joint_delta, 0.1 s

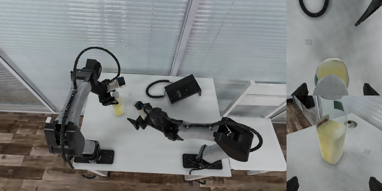R joints 63 84 33 27 6 2, 203 81 127, 51 76 -40, 83 -55 1, 93. L joints -3 78 72 -72 30 65, 258 184 190, 16 -50 -85, -95 -32 1, 73. Camera -168 43 952, 50 0 -87, 4 -100 2

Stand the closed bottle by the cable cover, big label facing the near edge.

R500501501509502500501 L503497503505510495501
